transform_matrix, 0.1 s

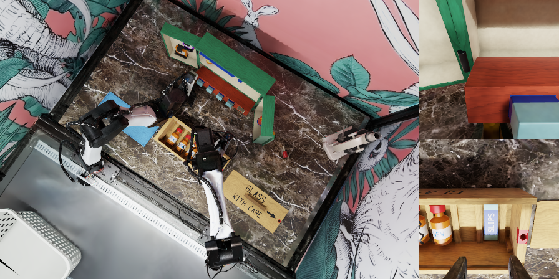R 259 -87 135, 12 0 -99, -8 -100 -1, 37. L 489 137 45, 89 -6 -46, -7 -100 0, 14. Camera 203 -116 1229, 10 7 -99, 53 -85 0
right matrix: 0.989 -0.084 0.119 0.259 -0.084 -0.996 -0.004 -0.087 0.119 -0.006 -0.993 0.135; gripper: 0.037
left matrix: 0.456 -0.071 0.887 0.489 -0.031 -0.997 -0.065 0.137 0.890 0.002 -0.457 0.045; gripper: 0.014

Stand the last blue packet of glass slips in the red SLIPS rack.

right matrix: 0.993 -0.093 0.075 0.244 -0.093 -0.996 -0.005 -0.091 0.075 -0.002 -0.997 0.127; gripper: 0.038
left matrix: 0.472 -0.073 0.878 0.491 -0.035 -0.997 -0.064 0.138 0.881 0.000 -0.473 0.037; gripper: 0.000
